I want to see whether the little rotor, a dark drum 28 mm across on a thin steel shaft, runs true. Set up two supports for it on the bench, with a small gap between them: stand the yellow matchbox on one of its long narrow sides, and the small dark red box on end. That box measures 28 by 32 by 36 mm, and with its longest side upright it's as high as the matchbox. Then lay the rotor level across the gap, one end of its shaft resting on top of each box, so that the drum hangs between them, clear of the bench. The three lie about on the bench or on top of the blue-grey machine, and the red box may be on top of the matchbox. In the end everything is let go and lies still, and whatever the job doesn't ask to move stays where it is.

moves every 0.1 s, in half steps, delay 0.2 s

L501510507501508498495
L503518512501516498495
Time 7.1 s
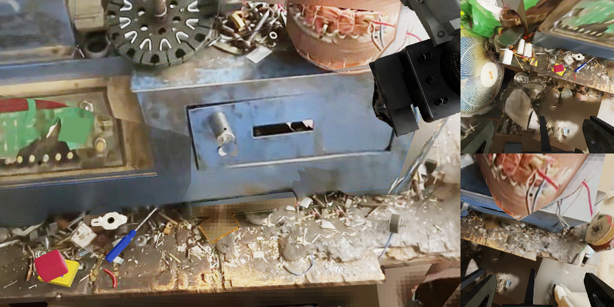C554 R543602343485588546594498534092 L415602299486587547595499531092

L504542529504536495492
L506560543507552494492
L515586553509574491492
L523602564512590488492
L528610566517602488492
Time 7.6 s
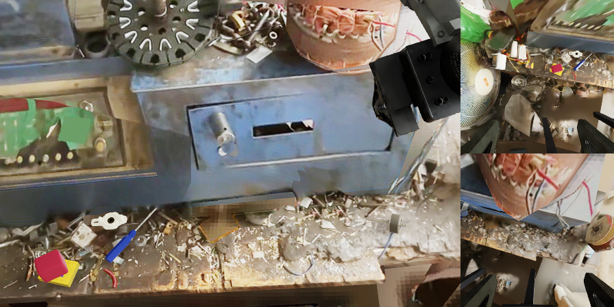C554 R543602343485588546594498534092 L415610303494587549598497517080

L532612568524606487492
L535610567530608488492
L535610565535606488492
L537614562541604488492
L537616562545602488492
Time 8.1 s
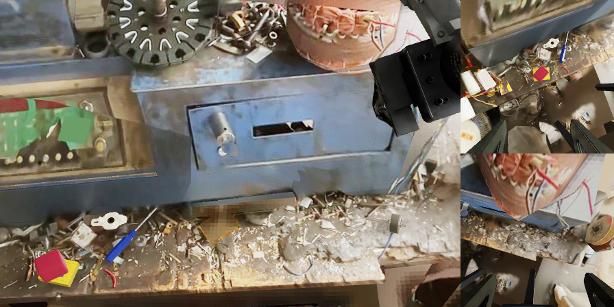C554 R543602343485588546594498534092 L417636315531584545591488460065

L540598552545590488494
L534574549546578491500
L525534550544552496500
L521512545536532499500
L517500535527516499500
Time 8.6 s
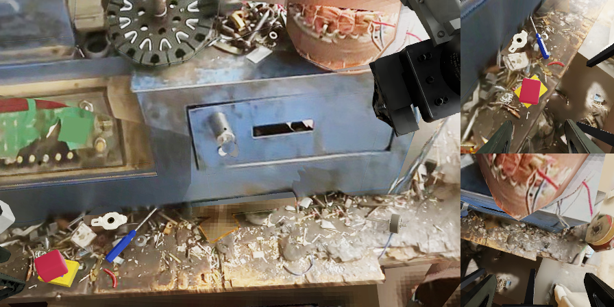C554 R543602343485588546594498534092 L421663322561573530556488418055

L516498527519508498500
L514498518512504494500
L514498509508504493500
L513498506506504492500
L513498506506504492500
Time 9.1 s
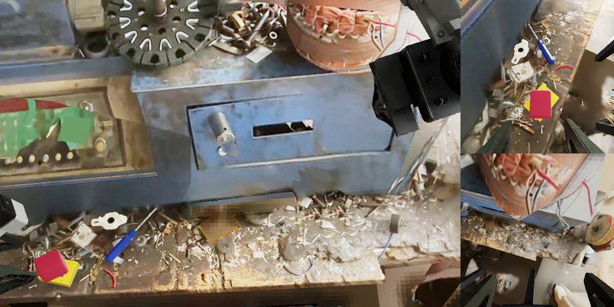C554 R543602343485588546594498534092 L422664326562572533548499412055

L512500508505502494500
L512500508505502494500
L511500505505502494500
L507500503
hold
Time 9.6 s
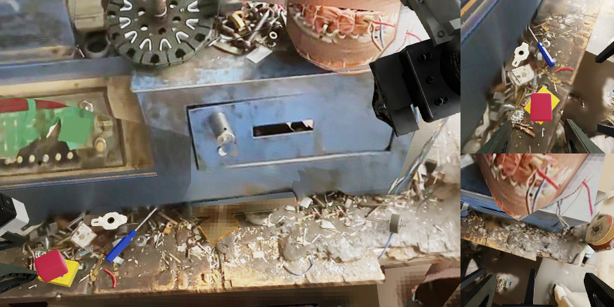C554 R543602343485588546594498534092 L423664327563570533547500412055

hold
hold
hold
hold
L503506499
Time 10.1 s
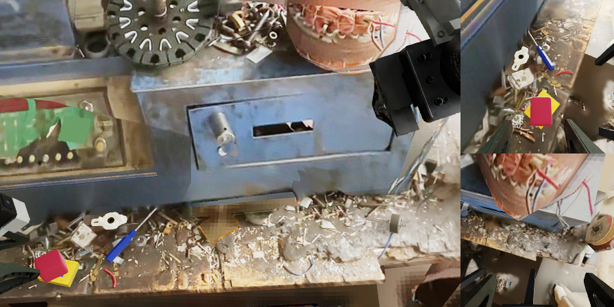C554 R543602343485588546594498534092 L424664327564568534547500412055

L504512500
L512524503
L519534507
L522538504494498499500
L523538502493496497500
L515526501493496497500
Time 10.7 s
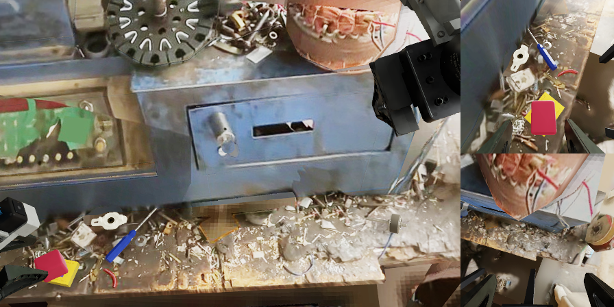C554 R543602343485588546594498534092 L426669328564569535545503411055

L509520500492494498500
L504508502494496499500
L502504501494496499500
L498502499496496500495
L498502499496496500495
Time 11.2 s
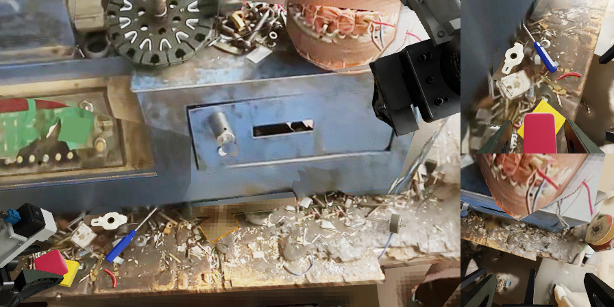C554 R543602343485588546594498534092 L429673329564569534545502411055

L498500499496496500492
L498500499496496500492
L498500499497498501492
L498500499497498501492
L498500499499498502492
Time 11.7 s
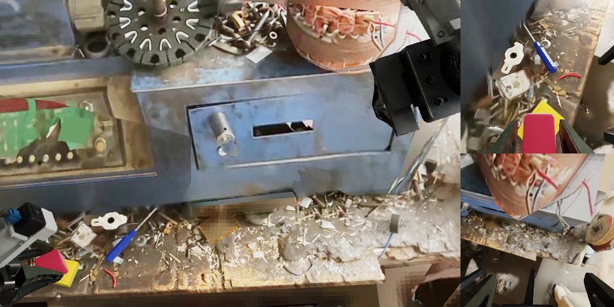C554 R543602343485588546594498534092 L429673329564569534546500411043

L498500499499500502492
L498500499500500500492
L498498499500500500492
L497498501500500500492
L499498502500500500492
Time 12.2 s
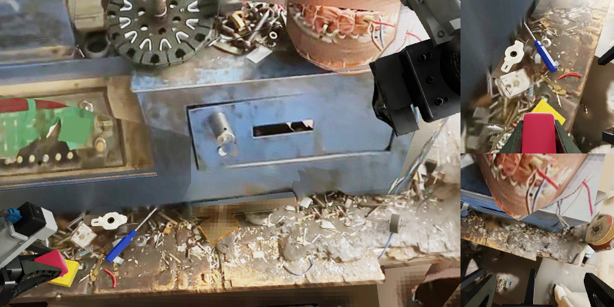C554 R543602343485588546594498534092 L429674329564569534547499412029

L499498502502500501495
L497498501502500501495
L500492500500500500506
L500486500
L501472503502502505500
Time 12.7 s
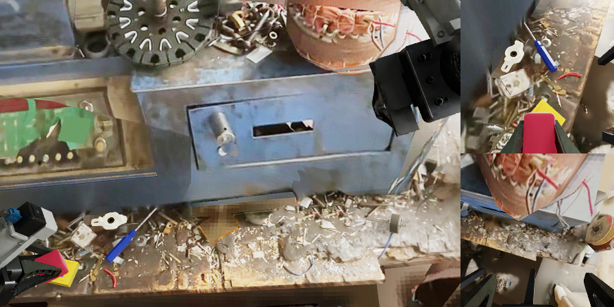C554 R543602343485588546594498534092 L429674329564569534547499412028

L505458503505506509500
L536452504511520534500
L563444508519536558500
L596450503519546571500
L602468500518548575500
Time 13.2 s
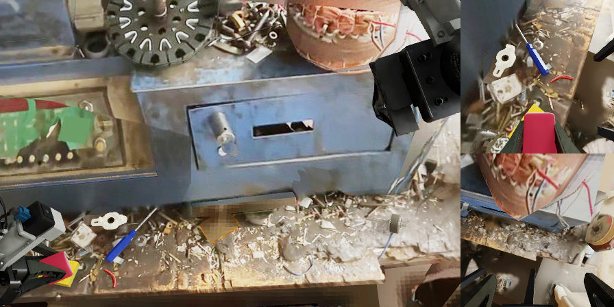C554 R543602343485588546594498534092 L433671327561574529541501409028

L603488498514544578500
L599494501515542580500
L597492506519538582500
L592486512521538581500
L588478524529536580500
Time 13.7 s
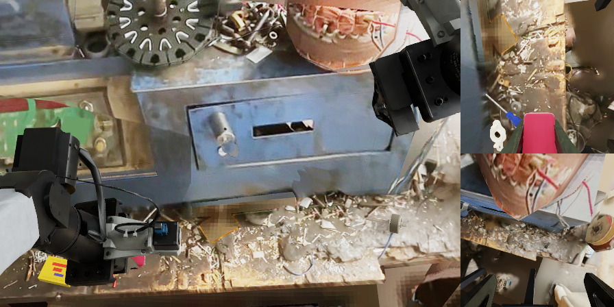C554 R543602343485588546594498534092 L461667327531593518495521402028

L592474535533536580500
L594486531530536581500
L595492529530536581500
L590488534536538579500
L591482537538540578500
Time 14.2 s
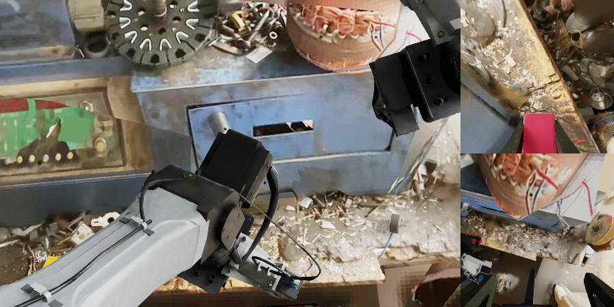C554 R543602343485588546594498534092 L488666328493596527451520415028

L572486534536538574500
L559490535534536569500
L525498532526522548500
L503502530521510530500
L492498527515504516500
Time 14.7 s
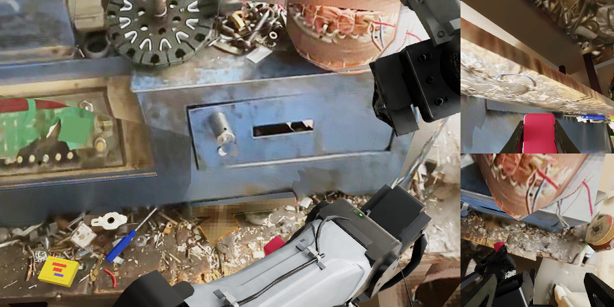C554 R543602343485588546594498534092 L508669329464581547423503436028

L493498523512502508500
L496498518510502507500
L492500512506500507500
L490500511505500509500
L491502509505500509500
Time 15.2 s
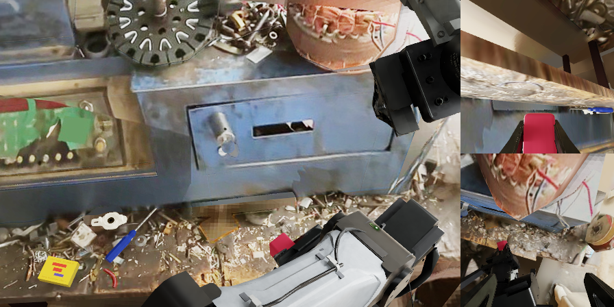C554 R543602343485588546594498534092 L509670331460575553421502438028

L491500509506500507500
L493498510504500506500
L494498508504500506500
L497498507
L497496505
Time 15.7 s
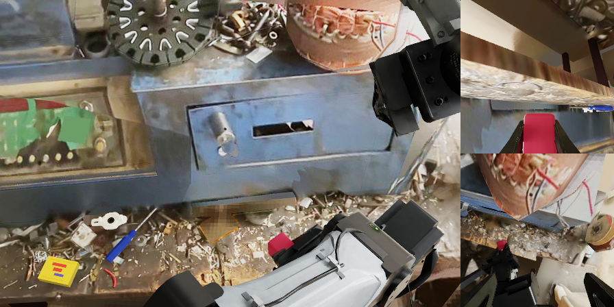C554 R543602343485588546594498534092 L508671331459574553421500438028

L499494506
L500494504
L502494505
L503496504
L501496503
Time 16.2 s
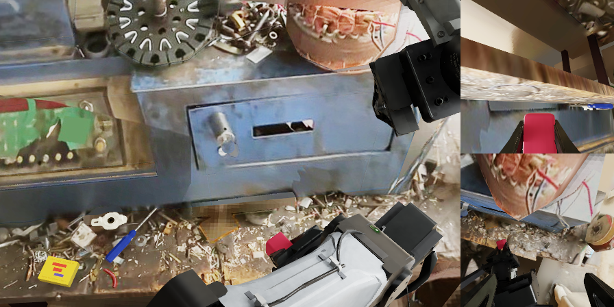C554 R543602343485588546594498534092 L508671331457572554421499439028

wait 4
L500504500
L500506500
L499516497
L499526497
L495532496
L491540491
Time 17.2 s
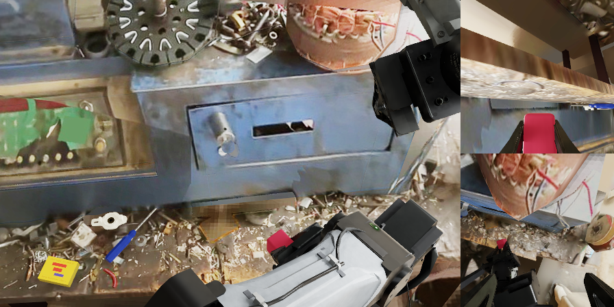C554 R543602343485588546594498534092 L508670332458572555421501438028

L486538487494500504500
L486536487494500504500
L488528488494500504500
L490526489494500504500
L490524489494500504529
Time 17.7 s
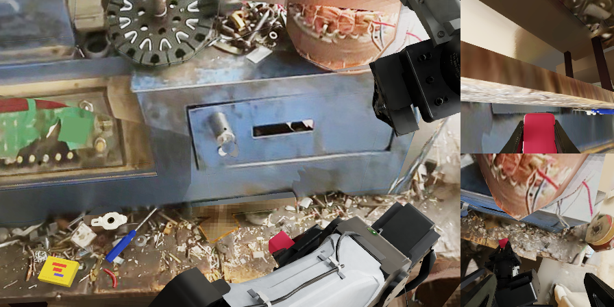C554 R543602343485588546594498534092 L509673333459572555421503438028

L490524489494500504529
L490522489494500504515
L490522489494500504500
L492520489
L495516491
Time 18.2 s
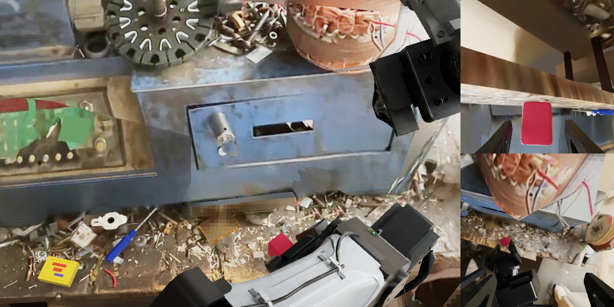C554 R543602343485588546594498534092 L508674333458572555421502438056

L499502493
L503492493
L510476487
L517460484
L525442481504498491500
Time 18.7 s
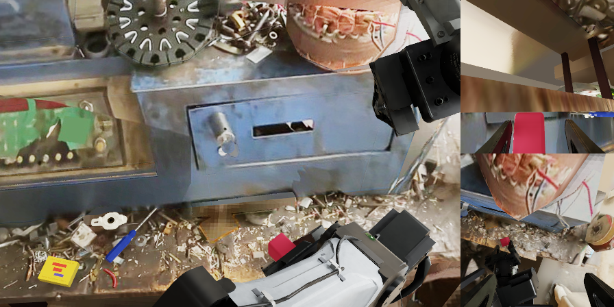C554 R543602343485588546594498534092 L507676331457573553421498438056

L536422484510496485500
L515422492516480457500
L491424500524464432500
L453434500523450418500
L425450500518444416500
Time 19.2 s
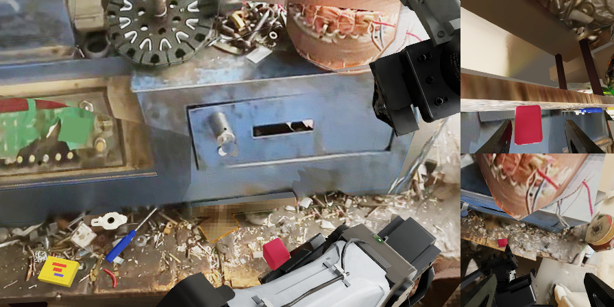C554 R543602343485588546594498534092 L506673327457575550424500435056

L410470495513442417518
L408478488511444417518
L411478487513444416508
L413476488514446414500
L417478487514448414500
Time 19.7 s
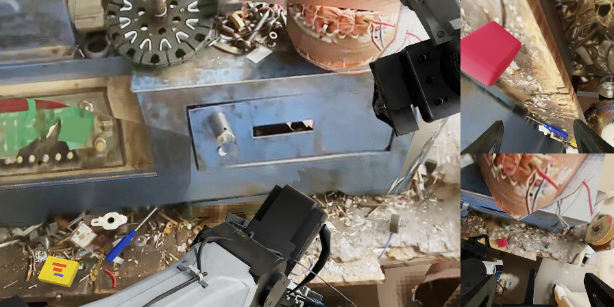C554 R543602343485588546594498534092 L485670327479585549464540416073

L422478487516448415500
L425480486516450415500
L427478485519452414500
L425478485521452413500
L425478485521454413500
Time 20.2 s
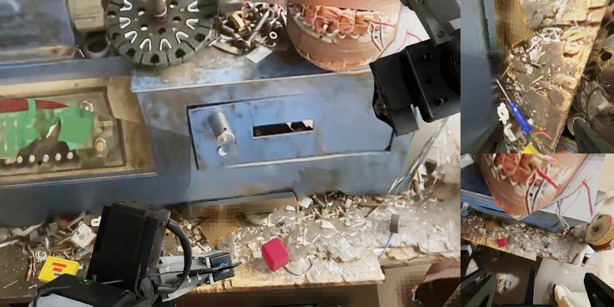C554 R543602343485588546594498534092 L462670325501583556523554419073

L425476485521456413500
L427474485523456414500
L434470486526458413500
L438470486528458414500
L451476488524462412500
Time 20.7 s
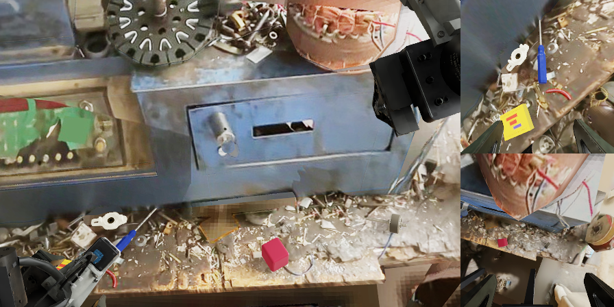C554 R543602343485588546594498534092 L438671321513569572575540448073

L464488487520466412500
L494500499512480433500
L517510510504494453500
L524510516501502474500
L519504516502502486500
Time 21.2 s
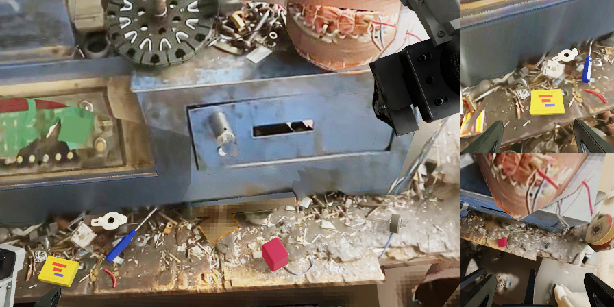C554 R543602343485588546594498534092 L426670320516549586597508477073

L513492515504502491500
L514488513505504494500
L511484510504504495500
L511484510505506498500
L511482510505506498500
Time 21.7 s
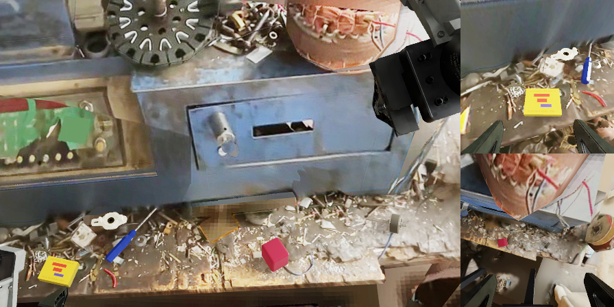C554 R543602343485588546594498534092 L427673321519549585598500479073

L511482510505506498500
L508484511505504498500
L505484509
L500486509
L498486510
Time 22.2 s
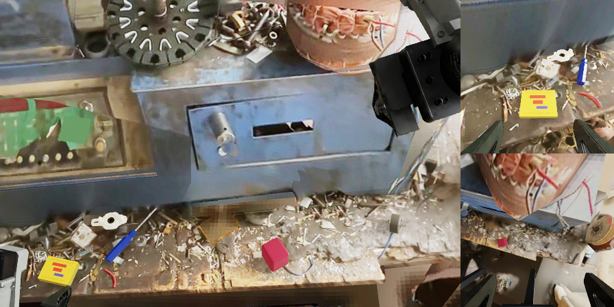C554 R543602343485588546594498534092 L428673321521548585597499477073

L496486509
L497488507
L498494504
hold
hold
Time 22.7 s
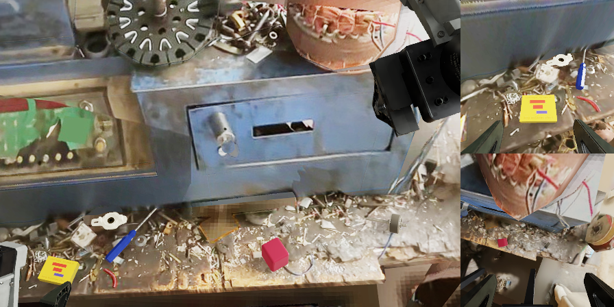C554 R543602343485588546594498534092 L428671322521547586597499477073

hold
L500504504
L500508509
L503522517
L505538522
L504550520493498497500
L503550517493496497500
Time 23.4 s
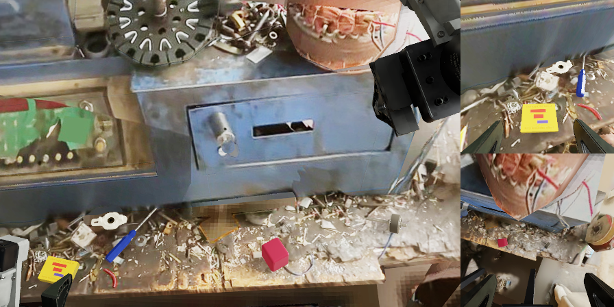C554 R543602343485588546594498534092 L429670325522544587597502475073

L499542511492496498500
L499538506492494498500
L495528502494494499500
L495526497492494498500
L495522496492496498495
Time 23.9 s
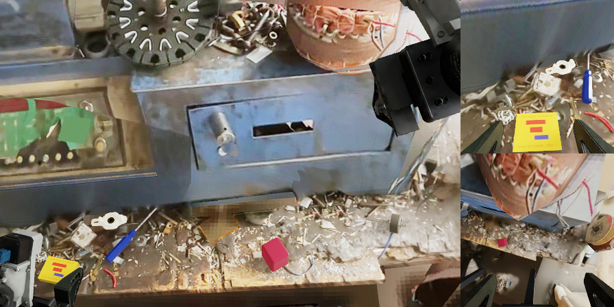C554 R543602343485588546594498534092 L430675329523543587597501474073

L495522496494496499495
L496522494494496499492
L497524492492496498492
L496518494494496499492
L498512495496498500492
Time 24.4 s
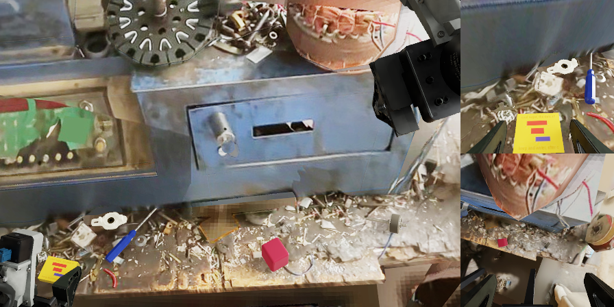C554 R543602343485588546594498534092 L430676329522544587597500475064

L500510496496500500492
L502506496498500499492
L501504498498500499492
L501502498500500500492
L501500498500500500492
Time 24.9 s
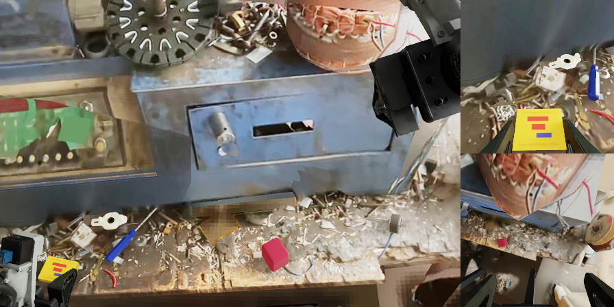C554 R543602343485588546594498534092 L430677329521546586597499476049

L501500498500500500492
L501500498500500500495
L501500498500500500495
R504508495502494501495 L501494498500500500506
R506516492503488499495 L501488498
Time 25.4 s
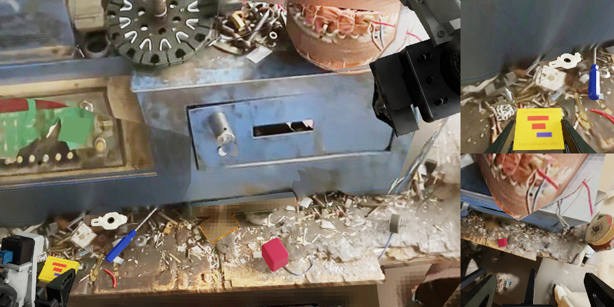C554 R543602343485588546594498534092 L430678329521546586597499476046

R513538482509474500492 L501474498
R518548471515462501492 L501458498
R521574466518444500492 L520438505501516521500
R516592472520430500492 L540422514504532542500
R510616489518420500492 L560416528512548563500
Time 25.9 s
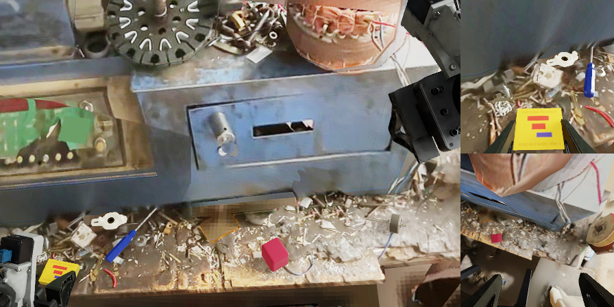C554 R548611340482587546591497542080 L431677327523550584597496476046

R503626504518414500492 L567420532515556576500
R499630511520412500492 L574442526512560578500
R499632515520414500492 L575452524509560579500
R498628514521418501492 L574460526509560579500
R497624516524420500492 L575464524509560579500
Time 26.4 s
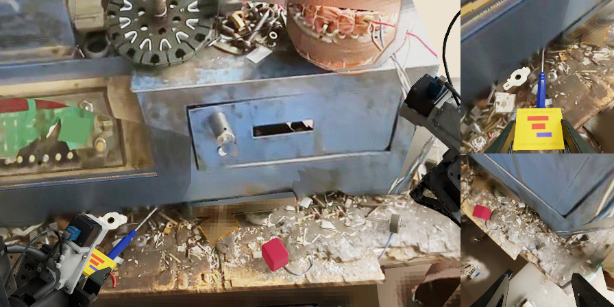C554 R553638340463584540566494574065 L447669327531564570580523444046

R496598514522434500493 L572466525509558579500
R495574511521446499500 L571470523507558579500
R490544511518466500500 L570480520506556576500
R485532508514480502500 L572492516502556576500
R483520503507490503500 L573498515500556575500
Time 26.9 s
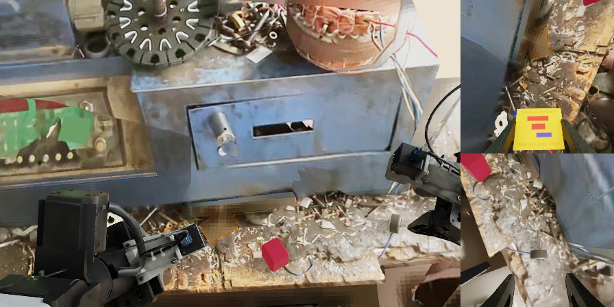C554 R555662343451582529532486594054 L466666328525580555532547417046

R483514499504494506500 L573494519502558574500
R485506499502494505500 L569490528503558572500
R486502498502496505500 L567488532503558572500
R487500498502496505500 L561486544502560572500
R487500498502496505500 L557484552500560571500
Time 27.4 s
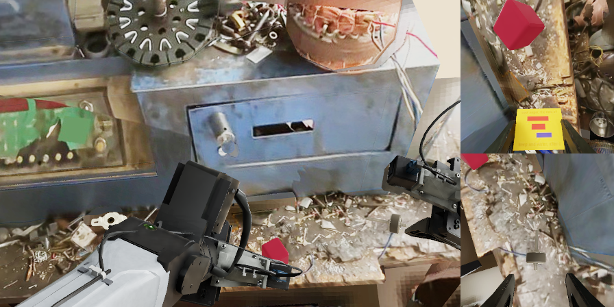C554 R554666344450582530528482594054 L484667329506590542474542413046

R489500499502496505500 L549482565496562569500
R489500499502496505500 L544480572492562567500
R494500499 L528490566491554556500
R496500500 L516500556493544543500
L502512534493530528500
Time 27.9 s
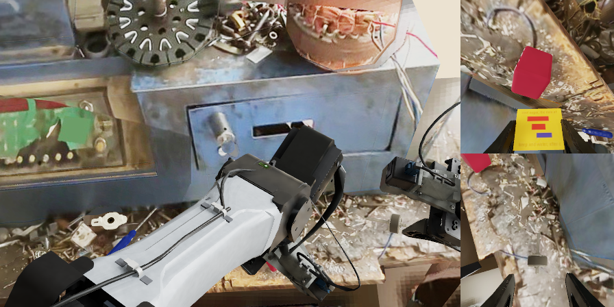C554 R553666344449580530527482595054 L497666338482591537430514430046

L498520519497518516500
L496518509499510511500
L495514506499506506500
L496510505500504504500
L495510502
